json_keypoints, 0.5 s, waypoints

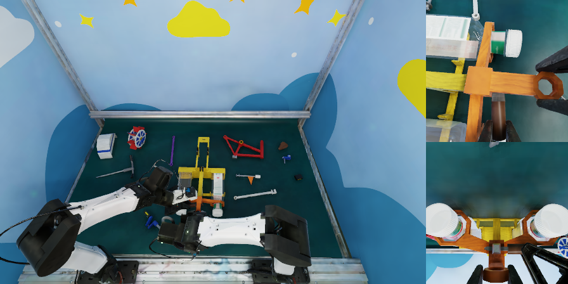R 177 -9 94, 71 -3 -71, 5 100 0, 23. L 218 32 72, 5 -69 -73, -100 -6 -1, 12. Camera -99 -61 871, 63 -1 -78, -1 -100 0
{"right": {"points": [92.7, -4.5, 178.6, 176.3, -30.0, 93.7, 178.4, 12.9, 93.7]}, "left": {"points": [212.4, 114.6, 159.5, 202.2, 31.5, 72.1, 234.6, 33.3, 72.5]}}

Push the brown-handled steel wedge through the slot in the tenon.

{"right": {"points": [89.4, -7.9, 181.1, 171.8, -43.2, 96.3, 175.3, 14.7, 95.4]}, "left": {"points": [210.0, 118.5, 159.9, 190.6, 36.4, 71.4, 237.9, 38.8, 71.5]}}
